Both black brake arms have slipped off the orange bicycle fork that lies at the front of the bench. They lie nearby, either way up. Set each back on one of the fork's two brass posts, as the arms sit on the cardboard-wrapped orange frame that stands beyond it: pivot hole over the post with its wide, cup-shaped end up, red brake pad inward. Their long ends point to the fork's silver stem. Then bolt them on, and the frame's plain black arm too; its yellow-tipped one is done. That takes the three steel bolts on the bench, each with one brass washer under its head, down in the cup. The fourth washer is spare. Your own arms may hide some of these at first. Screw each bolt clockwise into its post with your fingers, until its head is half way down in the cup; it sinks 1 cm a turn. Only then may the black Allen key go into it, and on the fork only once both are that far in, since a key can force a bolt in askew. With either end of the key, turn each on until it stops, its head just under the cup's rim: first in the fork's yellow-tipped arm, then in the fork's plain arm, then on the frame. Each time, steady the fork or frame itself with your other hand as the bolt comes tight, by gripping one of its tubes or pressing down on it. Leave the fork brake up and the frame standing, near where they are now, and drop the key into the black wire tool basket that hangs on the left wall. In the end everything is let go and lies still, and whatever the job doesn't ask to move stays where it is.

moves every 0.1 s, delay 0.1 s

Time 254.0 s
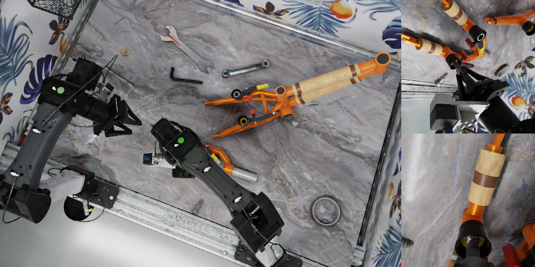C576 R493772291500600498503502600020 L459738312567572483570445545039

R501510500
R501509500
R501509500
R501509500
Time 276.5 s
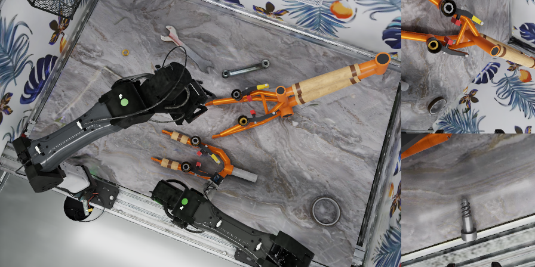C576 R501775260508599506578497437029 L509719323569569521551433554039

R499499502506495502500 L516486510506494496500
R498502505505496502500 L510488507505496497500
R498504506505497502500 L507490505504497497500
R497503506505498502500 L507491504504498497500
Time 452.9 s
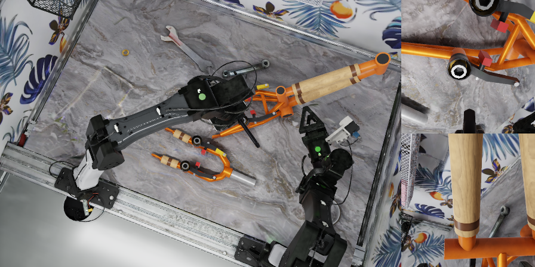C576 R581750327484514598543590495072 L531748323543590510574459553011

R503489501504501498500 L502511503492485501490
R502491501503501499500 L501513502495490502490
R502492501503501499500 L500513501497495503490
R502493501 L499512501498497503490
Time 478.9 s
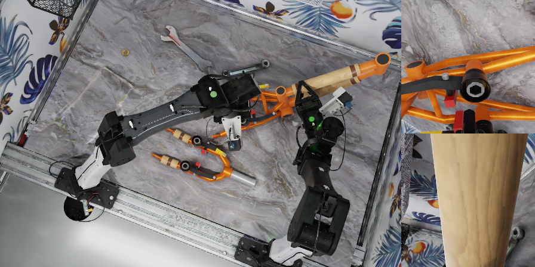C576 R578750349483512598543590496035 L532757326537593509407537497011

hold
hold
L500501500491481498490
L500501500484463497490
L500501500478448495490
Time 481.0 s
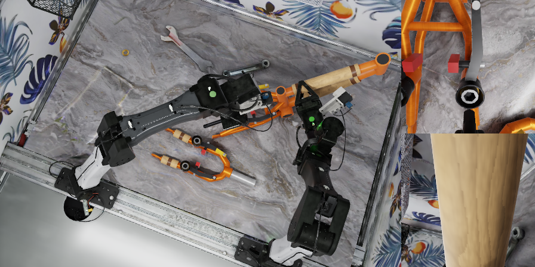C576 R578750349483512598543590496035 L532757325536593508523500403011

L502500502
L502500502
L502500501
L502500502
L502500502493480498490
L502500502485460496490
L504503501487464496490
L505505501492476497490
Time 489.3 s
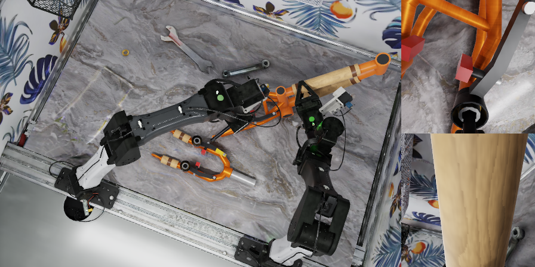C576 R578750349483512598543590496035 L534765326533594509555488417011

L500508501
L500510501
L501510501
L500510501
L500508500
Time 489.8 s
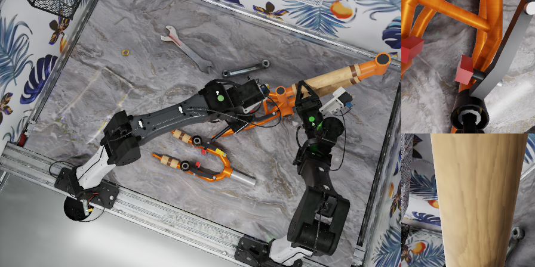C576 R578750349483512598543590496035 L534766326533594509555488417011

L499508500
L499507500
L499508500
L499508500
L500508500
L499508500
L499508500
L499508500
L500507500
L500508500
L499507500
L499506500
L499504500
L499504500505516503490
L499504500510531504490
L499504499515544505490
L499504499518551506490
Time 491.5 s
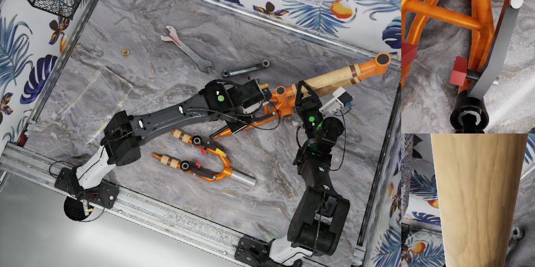C576 R578750349483512598543590496035 L535766326533594509541494409011

L499504499519554507490
L498504499521559507490
L498504499517547506490
L499504499512535505490
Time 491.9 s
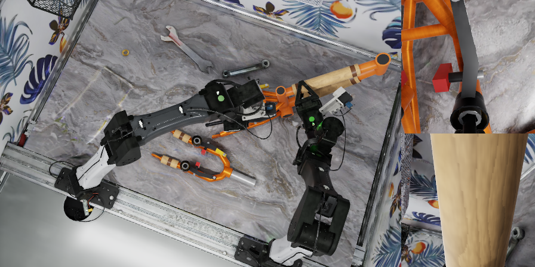C576 R578750349483512598543590496035 L534766326533594509502509400011

L499504499508524504490
L499504498505518503490
L499504498504515503490
L499504498503513503490
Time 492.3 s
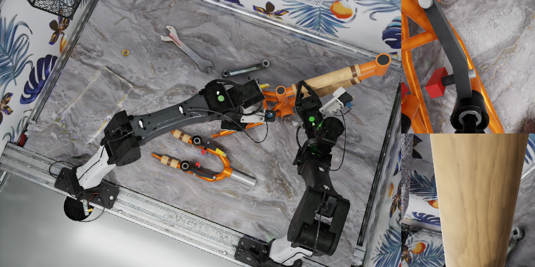C576 R578750349483512598543590496035 L534766326533594509487514402011

L499504498503512502490
L499504498503511502490
L498504499503511502490
L498504499503510502490
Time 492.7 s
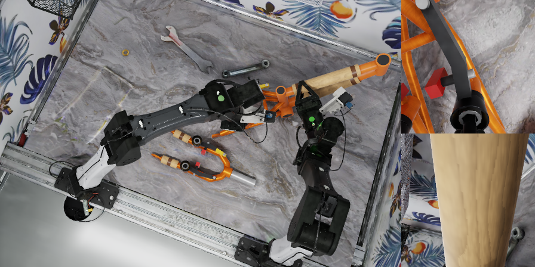C576 R578750349483512598543590496035 L534766326533594509485515402011

L498504499503510502490
L499504499503510502490
L499504498502510502490
L499504498497495501490
L499504499492481500490
L499504499487466498490
L499503499483455497490
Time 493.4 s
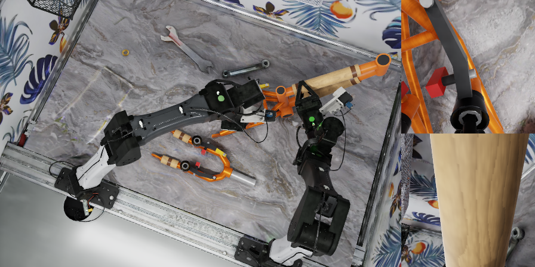C576 R578750349483512598543590496035 L534766326533594510492513401011

L499504499486464498490
L499504499490477499490
L499503499494487500490
L499503499496493500490
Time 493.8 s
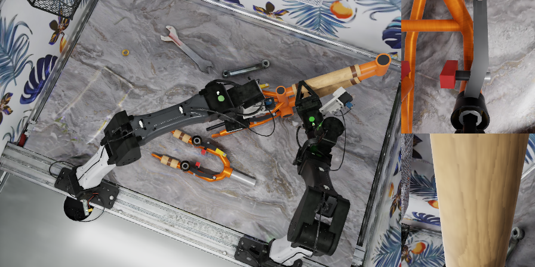C576 R578750349483512598543590496035 L534766326532594510521503402011

L499504499497495501490
L499504499497497501490
L499503499497497501490
L499504499497497501490
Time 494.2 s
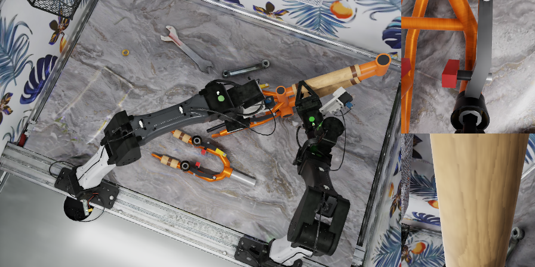C576 R578750349483512598543590496035 L534766326532594510524502403011

L499503499497498501490
L499504499497498501490
L499503499498498501490
L499504499498498501490
L499503499498498501490
L499502499497498501490
L498500499497498501490
L497496499498498501490
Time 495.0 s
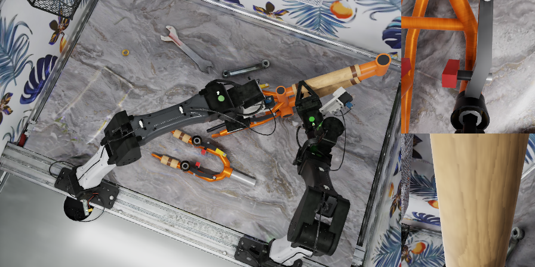C576 R578750349483512598543590496035 L534766326532594510525502403011

L496492499498498500490
L495486499
L495479499499498498490
L495475499499498497490
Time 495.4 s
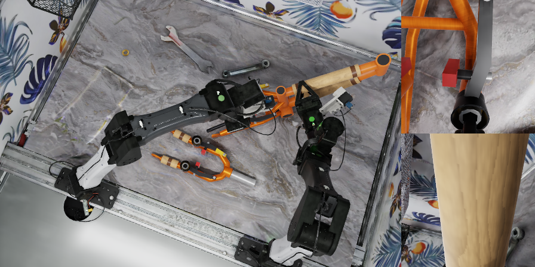C576 R578750349483512598543590496035 L534766326532594510525502403011

L495473499500498495490
L495463499501498493490
L494453498501498491490
L495456499501498491490
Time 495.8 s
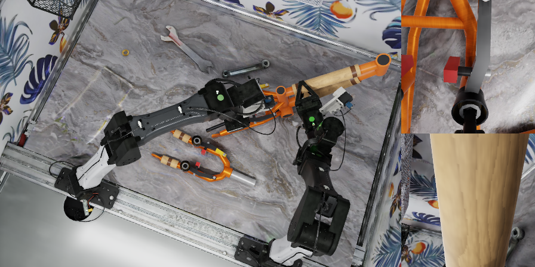C576 R578750349483512598543590496035 L534763326532594510525502403011

L497463499501498492490
L498475499500498495490
L499484500499498497490
L499487500499498497490
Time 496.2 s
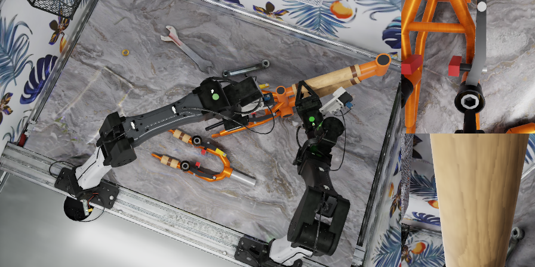C576 R578750349483512598543590496035 L533758326535593511525502403011

L501490501499498497490
L501492501499498497490
L501491501499498497490
L501491501499498497490
L501491501499498497490
L501492501499498497490
L501491501499498497490
L501492501499498497490
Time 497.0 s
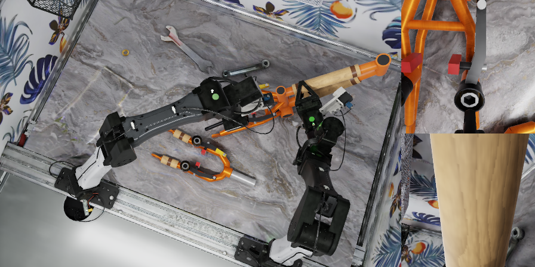C576 R578750349483512598543590496035 L533758326534593511525502403011

L501492500499499497490
L502492500499499497490
L502492500
L502492500
L502492500
L502492500
L502492499
L502492499
L502492500
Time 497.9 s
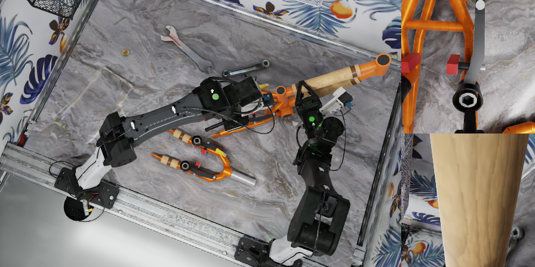C576 R578750349483512598543590496035 L533758325535593510525501403011

L501492501
L501492500
R500500500500500500540 L495487504503496497490
R500500500500500500540 L488481509505493496490
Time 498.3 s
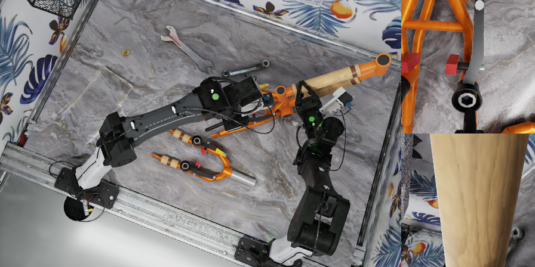C576 R578750349483511598543590497042 L533758325535593510526501403011

R502501497499501502536 L477473515508488495490
R505505493497502504513 L470465521511485494490
R505506490496502504507 L470463525511484493490
R505507483496502504500 L469464529512482493490
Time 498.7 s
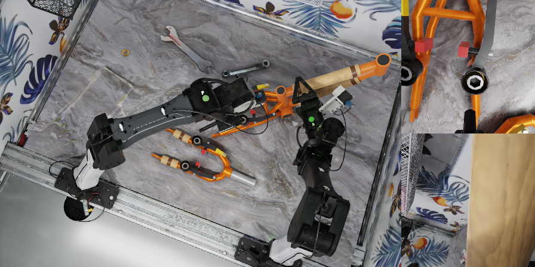C576 R577748348480508598546589502086 L527753326536592516533504406011

R508508477495503504500 L468468530513481494490
R509508476495503504500 L469474527512482495490
R508507476495503505500 L468472528512482495490
R507509475495502505500 L467469529513481494490
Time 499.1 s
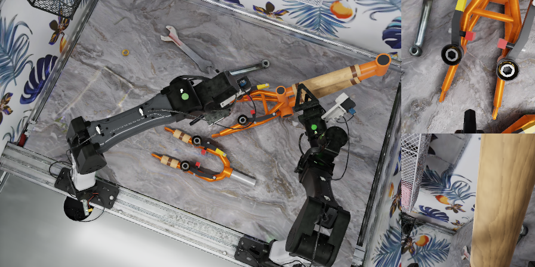C576 R578746342481508598547588502086 L518745332537588530548510413011

R506512476494502505500 L469471528512482494490
R507512475494502505500 L466470528513481494490
R507511475494502505500 L465469528513480494490
R506513477494502506500 L467472526512482495490
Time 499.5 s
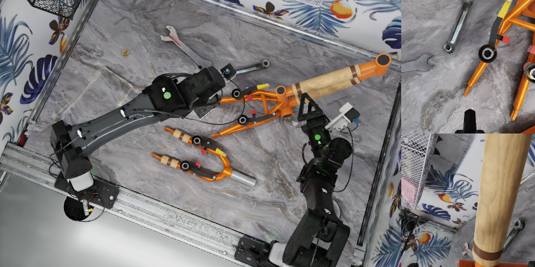C576 R580744335481507598547588503086 L510739337536583542559515421011

R504515485493502506500 L466470527512481495490
R503518492492502507500 L464470527513480495490
R502519497492502507500 L466474525512481495490
R503519497492503507500 L463472525512480495490
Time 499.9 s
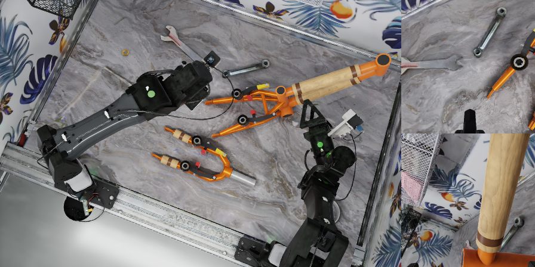C576 R580743330480506598548587505086 L500730344531577557573519435011

R504519497492503507500 L462470526513480494490
R504519497492503507500 L465472525512481495490
R504519498492503507500 L463471525513480495490
R504519498492503507500 L462470525513480495490
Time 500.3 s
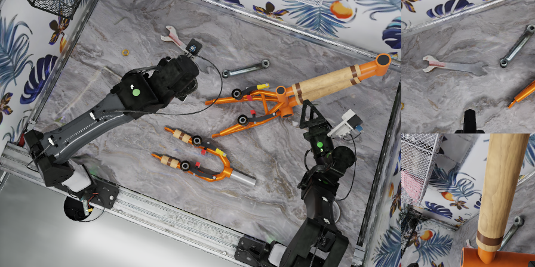C576 R580743330480506598548588505086 L492723350524570567583521449011

R504518498492503507500 L465472523512481495490
R504518498492503507500 L462470523513480494490
R504518498492503507500 L461469523513480494490
R504518498492503507500 L464471521512482495490
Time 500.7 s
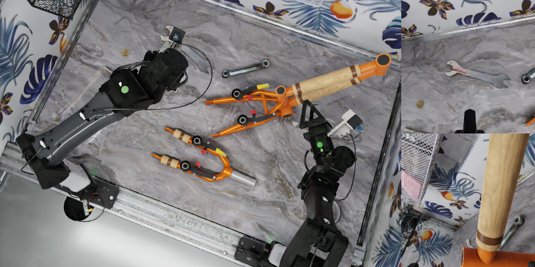C576 R580743330480506598548588505086 L483717355516563576591520464011

R504518498492503507500 L461469521513480495490
R504516498493503506500 L461467522514480494490
R504513498495503505500 L464467520513481494490
R503508499497503503500 L462463520515480493490
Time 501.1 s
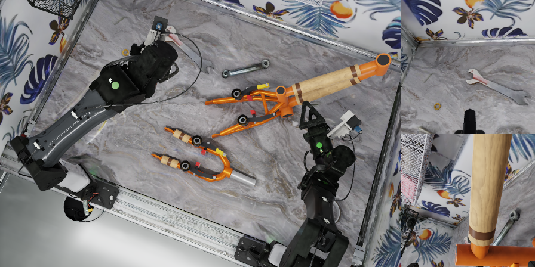C576 R580746329480510597545589500086 L474712361505556583596520481011

R503505500498502502500 L460460520516480493490
R504503500499502502500 L463462518515481493490
R503503500499502502500 L461459518515480492490
R503502501 L460457518516480492490
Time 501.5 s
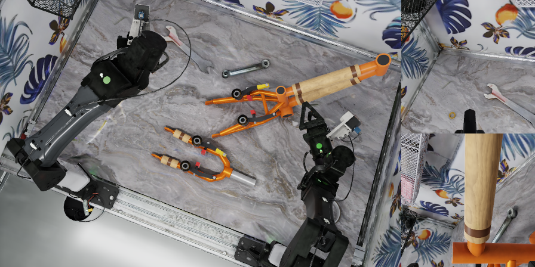C576 R580747329480511597544590499086 L466707366495549587598517496011

R503502501 L463462516515482493490
R503502501 L462464517515481494490
R503503501 L461463517515480493490
R503502501 L464464516514481494490
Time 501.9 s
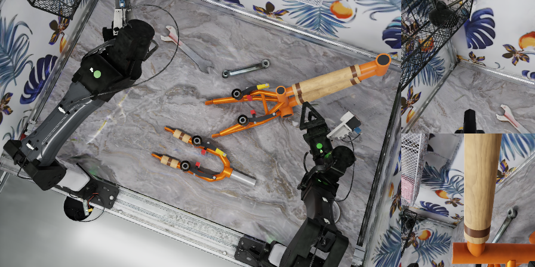C576 R580747329480511597544590499086 L457699371484541590599512512011

R503502501 L463465517514480494490
R503502501 L464470519513480495490
R503502501 L468477518511482496490
R503502501 L466475518512481495490
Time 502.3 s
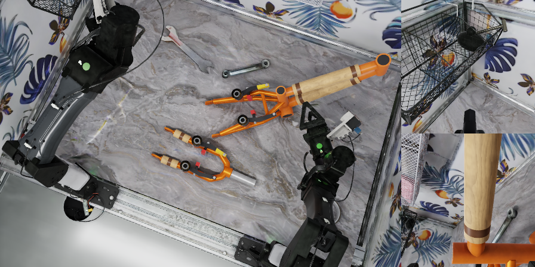C576 R580747329480511597544590499086 L446688377470531590595502531011

R502502501 L464472518513480495490
R502502501 L467474515513482495490
R502502500 L465474516513481495490
R501502500 L464474516513481495490
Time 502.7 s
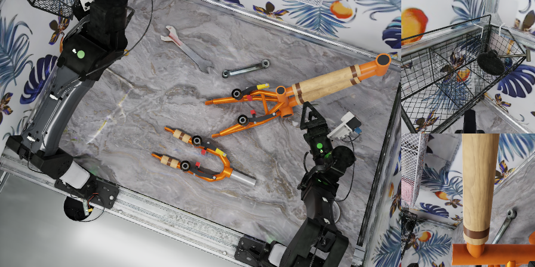C576 R581747329481511598543590498086 L437682382458524587589493545011

R501502500 L468475515512483496490
R501502500 L465480517510484497490
R501502500 L464482520509486497490
R501502500 L468485519508488497490
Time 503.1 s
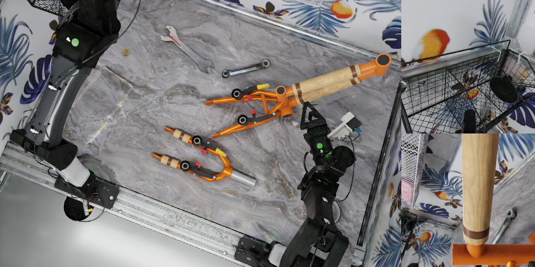C576 R581747329481511598543590498086 L428675388447517583582485556011

R500502500 L468491522506491498490
R500502500 L469496525504494499490
R500502500 L471497525503496500490
R500502500 L472502528
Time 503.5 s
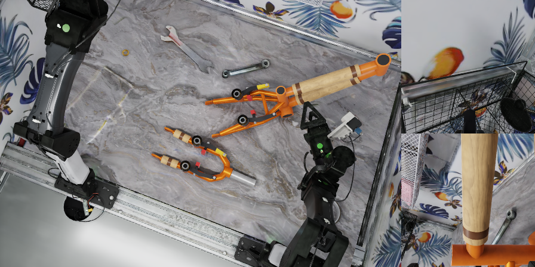C576 R581747329482511598543590498086 L417673394439515578575479562011

L474506529
L479512526
L483518521
L492524514
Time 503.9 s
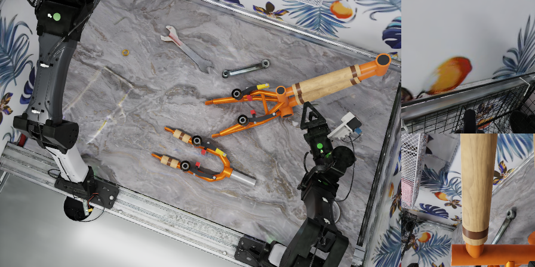C576 R581747329482511598543590498086 L409676402438515577574479564011

L495521507
L494507498504500500490
L492489493508499499490
L491484492508499499490
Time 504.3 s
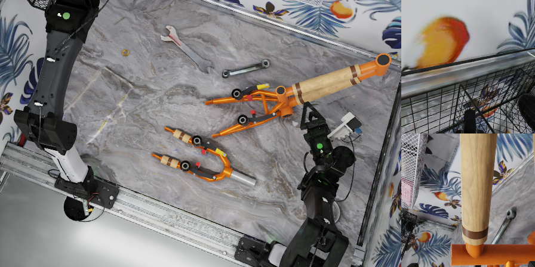C576 R581747329482511598543590498086 L409689407439519577576484563011

L491488493507498500490
L491496494505498500490
L492500495504498501490
L492499495504498501490
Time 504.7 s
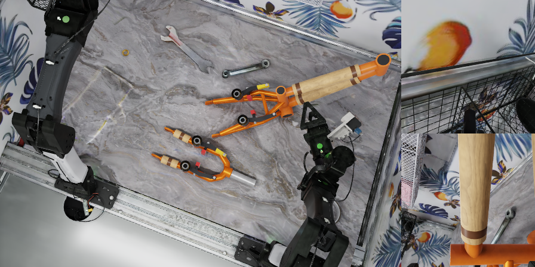C576 R581748329482511598543590498086 L409689406440517578576480562011

L491496495504498501490
L491493494504498500490
L491490494504498500490
L492489493504498500490
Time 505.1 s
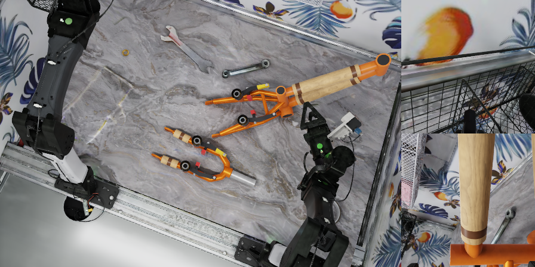C576 R581748329482511598543590498086 L409692406440517578576481563011

L492489493504499500490
L492489493504499501490
L492489494503498501490
L492489494503498501490
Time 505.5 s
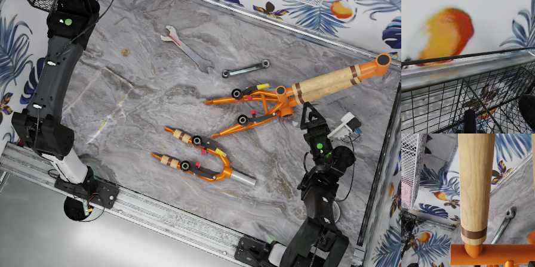C576 R581748329482511598543590498086 L409692406440516578576480562011

L492490494503498501490
L492489494503498501490
L492490494503498501490
L492490494503498501490
L492490494503498501490
L492491494502498501490
L492491494
